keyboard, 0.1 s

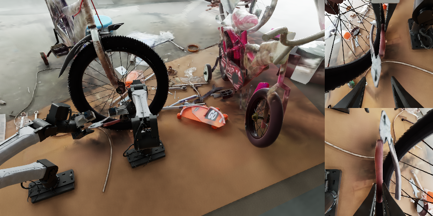R -204 848 724, -58 81 2, -38 -29 88, 15. L -351 826 657, 53 66 53, 44 33 -84, 54. Camera 989, 0 73 69, 100 0 0

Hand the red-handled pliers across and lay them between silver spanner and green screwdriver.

R> s1 x15 L> d3 w7 i1
